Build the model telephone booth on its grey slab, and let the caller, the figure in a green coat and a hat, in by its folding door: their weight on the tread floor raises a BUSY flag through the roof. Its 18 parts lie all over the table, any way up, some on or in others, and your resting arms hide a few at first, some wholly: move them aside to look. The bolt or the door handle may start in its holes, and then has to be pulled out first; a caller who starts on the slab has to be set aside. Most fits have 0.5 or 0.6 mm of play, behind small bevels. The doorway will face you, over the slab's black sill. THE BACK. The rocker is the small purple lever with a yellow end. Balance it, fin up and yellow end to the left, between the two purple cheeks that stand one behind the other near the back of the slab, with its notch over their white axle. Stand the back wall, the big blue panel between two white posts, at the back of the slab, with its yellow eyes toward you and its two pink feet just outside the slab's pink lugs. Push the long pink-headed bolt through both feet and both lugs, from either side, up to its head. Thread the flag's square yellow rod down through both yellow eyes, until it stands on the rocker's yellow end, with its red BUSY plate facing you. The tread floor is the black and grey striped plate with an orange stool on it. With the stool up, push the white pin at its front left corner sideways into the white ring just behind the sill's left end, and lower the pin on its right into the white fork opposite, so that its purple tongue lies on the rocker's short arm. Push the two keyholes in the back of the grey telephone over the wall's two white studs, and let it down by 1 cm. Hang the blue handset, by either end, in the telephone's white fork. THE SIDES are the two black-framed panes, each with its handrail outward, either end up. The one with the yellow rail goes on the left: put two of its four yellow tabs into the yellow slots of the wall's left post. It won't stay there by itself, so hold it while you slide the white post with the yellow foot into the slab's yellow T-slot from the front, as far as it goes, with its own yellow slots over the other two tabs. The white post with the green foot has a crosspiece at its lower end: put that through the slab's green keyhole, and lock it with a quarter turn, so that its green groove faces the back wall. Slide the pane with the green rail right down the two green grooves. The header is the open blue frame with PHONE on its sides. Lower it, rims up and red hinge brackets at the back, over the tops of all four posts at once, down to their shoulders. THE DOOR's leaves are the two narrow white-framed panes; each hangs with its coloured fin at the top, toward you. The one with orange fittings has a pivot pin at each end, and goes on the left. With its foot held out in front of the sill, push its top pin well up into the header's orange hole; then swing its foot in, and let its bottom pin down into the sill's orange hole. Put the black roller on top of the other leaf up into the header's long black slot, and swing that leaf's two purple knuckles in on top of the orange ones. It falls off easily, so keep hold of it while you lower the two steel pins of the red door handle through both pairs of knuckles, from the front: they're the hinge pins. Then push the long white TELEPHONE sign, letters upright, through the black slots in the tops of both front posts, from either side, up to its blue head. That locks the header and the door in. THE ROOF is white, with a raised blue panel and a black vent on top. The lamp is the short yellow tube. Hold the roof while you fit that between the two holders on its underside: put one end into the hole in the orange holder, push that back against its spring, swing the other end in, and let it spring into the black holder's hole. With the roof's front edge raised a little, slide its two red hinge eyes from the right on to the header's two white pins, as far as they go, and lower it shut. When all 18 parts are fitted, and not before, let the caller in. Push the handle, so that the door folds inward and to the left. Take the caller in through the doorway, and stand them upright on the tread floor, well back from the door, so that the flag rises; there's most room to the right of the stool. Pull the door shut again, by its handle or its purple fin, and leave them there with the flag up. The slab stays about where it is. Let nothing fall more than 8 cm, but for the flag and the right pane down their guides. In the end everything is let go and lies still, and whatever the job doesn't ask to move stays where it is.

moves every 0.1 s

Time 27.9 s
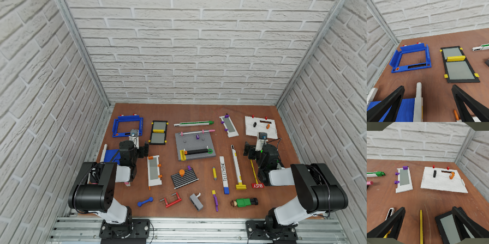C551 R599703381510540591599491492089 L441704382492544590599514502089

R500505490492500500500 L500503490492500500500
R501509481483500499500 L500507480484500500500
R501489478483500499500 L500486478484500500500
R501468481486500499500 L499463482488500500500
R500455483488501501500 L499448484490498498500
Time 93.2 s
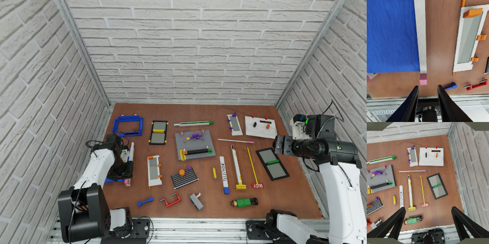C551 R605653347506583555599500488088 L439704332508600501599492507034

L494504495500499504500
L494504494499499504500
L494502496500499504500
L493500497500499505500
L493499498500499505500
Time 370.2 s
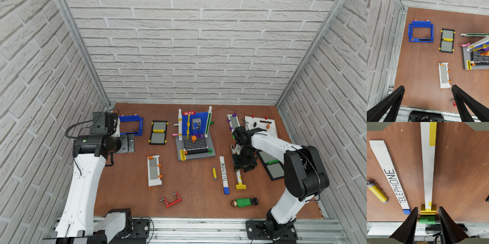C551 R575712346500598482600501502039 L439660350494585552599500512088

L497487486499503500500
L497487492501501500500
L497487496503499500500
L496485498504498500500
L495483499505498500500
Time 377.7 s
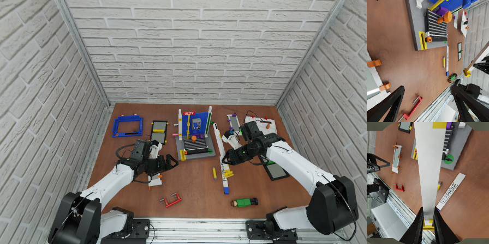C551 R550688348445583509576545546016 L489699344566569529572431498088

R463462516527482522490 L503508493497502499500
R461465519528482522490 L502507494498502499500
R459466522529481522490 L502505495
R457469524529481522490 L502502497
R455473525529480522490
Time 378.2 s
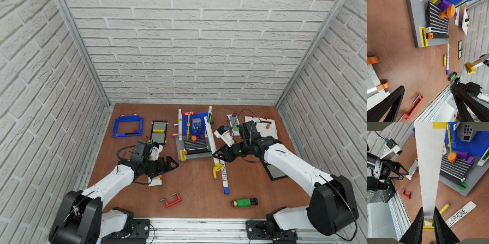C551 R538683354427567515556546569016 L490700343568569527572430499088

R455480523528480522490
R456481520529479522490
R457480517530479522490
R458477514531479523490
R460477509531479523490
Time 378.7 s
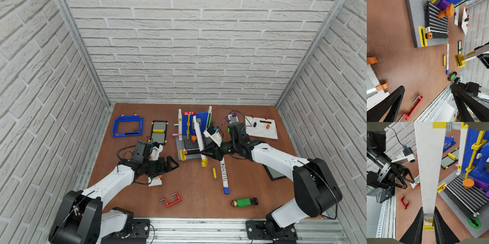C551 R524687359413549510532539586016 L490700343568568527571430499088

R462478505531478522490
R465479501531478522490
R467481498532478522490
R471485493530479521490
R475488490528481520490
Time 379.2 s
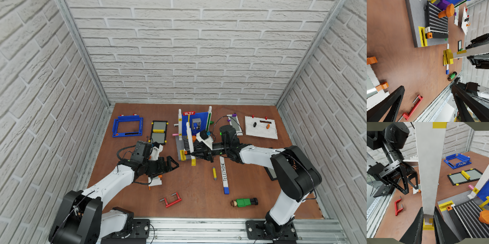C551 R513690359405531499506522597016 L490700343568569527571430499088

R479490489525483518490
R483491489523485517490
R485493492521487515490
R487496493519489513490
R489500495516491510490
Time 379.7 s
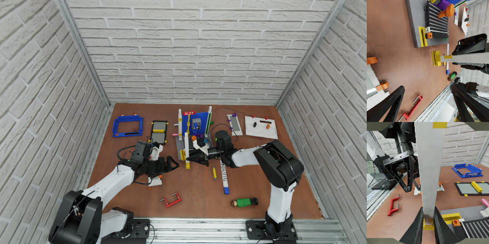C551 R508696356403520490491509599016 L490700343568569527571430498088

R491503496514493509490
R493498498512495507490
R495498499509496506490
R496497499508496505490
R496495499507496505490
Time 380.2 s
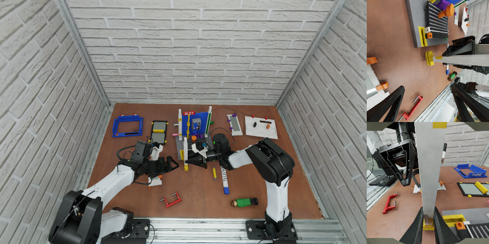C551 R506701355403519488489506599016 L490700343568569527571430498088

R496496500507496504490
R496494502507497505490
R496493504508497505490
R495494505508497505490
R495491506508497505490
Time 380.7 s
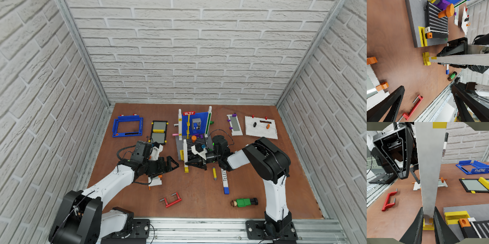C551 R506706355403520487488508599016 L490700343568569527571430498088

R495490507509497506490
R496492508509497506490
R496493508508498505490
R497493507507498504490
R498492506507499504490
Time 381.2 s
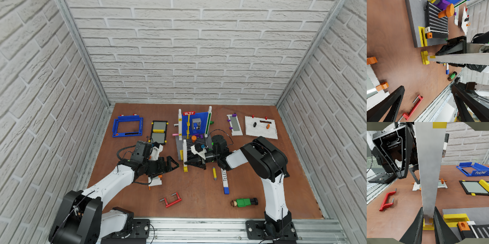C551 R505706356403518485486506599016 L490700343568569527571430498088

R499492506507499503490
R499492506506499503490
R499493506506499503490
R498493505505499503490
R499493503504499503490
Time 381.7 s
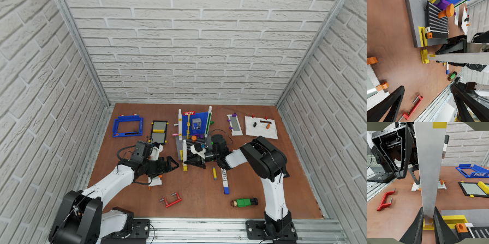C551 R505706357403517485485503599016 L490700343568569527571430498088

R499494501503499502490
R500495501502500502490
R500496501
R500497501
hold
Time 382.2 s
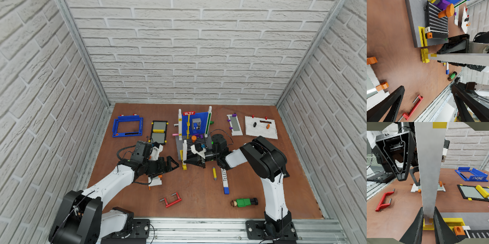C551 R504704357402516485485499599016 L490700343568569527571430498088

hold
hold
hold
hold
R501500501
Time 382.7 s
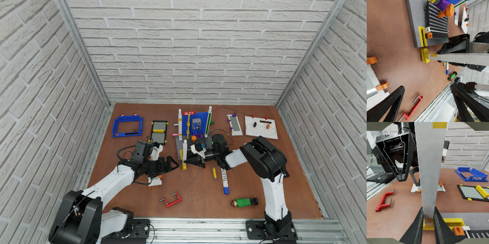C551 R504704357402516485485499599016 L490700343568569527571430498088

R500500502
R500500504500501499490
R499500504
R499500504
R499500504
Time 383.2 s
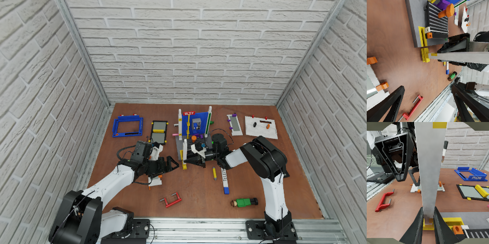C551 R505704357402516485485500599016 L490700343568569527571430498088

R499500504
R499501504
R499501504
R499501503
R500502502
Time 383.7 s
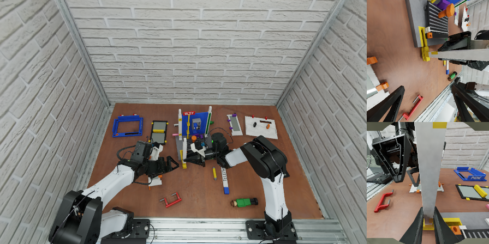C551 R504704359402516486486500599016 L490700343568569527571430498088

R500502502
R500502502
R500502502
R499502502
R500502501
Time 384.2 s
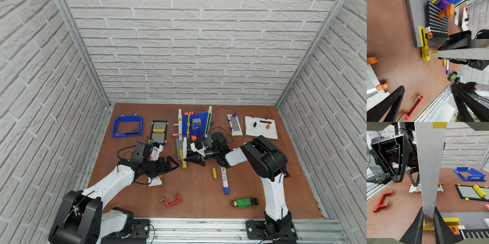C551 R504703359402516486486500599016 L490700343568569527572430498088

R500502501
R500502501
R500501502
R500501502
R500500502
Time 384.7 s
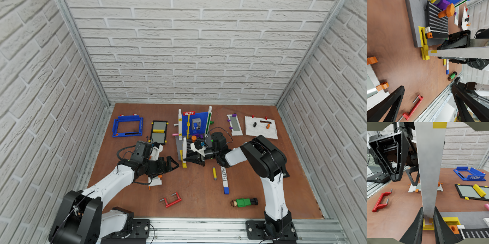C551 R504704360402516486486500599016 L490700343568569527572430498088

R499500502
R499500502
R499500503
R500500503
R500500503
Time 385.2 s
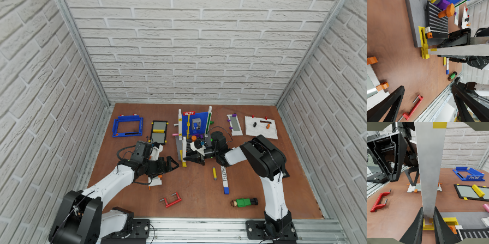C551 R504704361402516486486499599016 L490700343568569527572430498088

hold
hold
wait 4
R500500502
R499500504499499499490
R499500506
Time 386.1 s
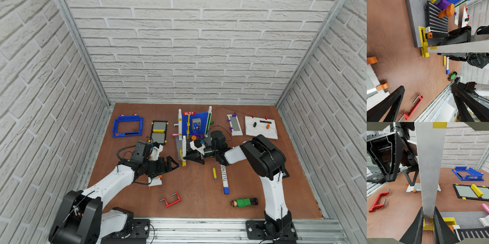C551 R504704362402517486486500599016 L490700343568569527572430498088

R499500506
R500501505
R500501505
R500501505
R500501505
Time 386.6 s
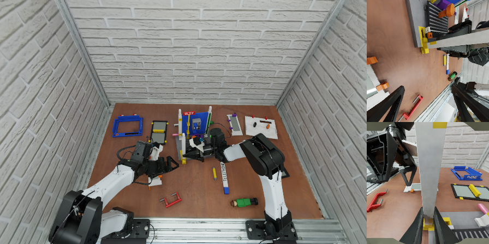C551 R503704365403517486486500599016 L490700343568569527572430498088

R500501503
hold
hold
hold
hold
R501500499500500500528
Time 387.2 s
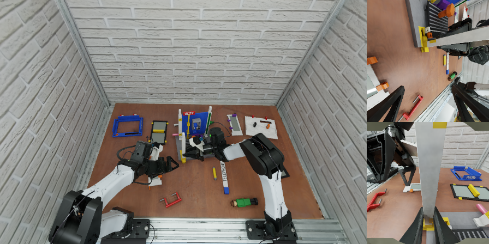C551 R503704366403517486485500599019 L490700343568569527572430498088

R501501499500500500528
R500500499500500500520
hold
hold
hold
